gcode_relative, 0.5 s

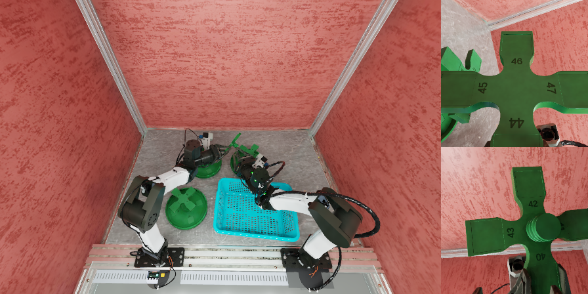R 378 -22 238, 92 39 8, 1 16 -99, 49. L 409 23 219, 46 -88 -13, -23 -26 94, 32. Camera -110 55 878, 63 0 -77, 0 -100 0

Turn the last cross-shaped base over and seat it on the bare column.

T1 G91 G1 X-11.2 Y15.0 Z-2.1 A-30.7 B-3.0 C18.9 S86.9
T2 G91 G1 X-3.1 Y55.8 Z-16.9 A21.2 B-14.9 C-3.6 S0.0
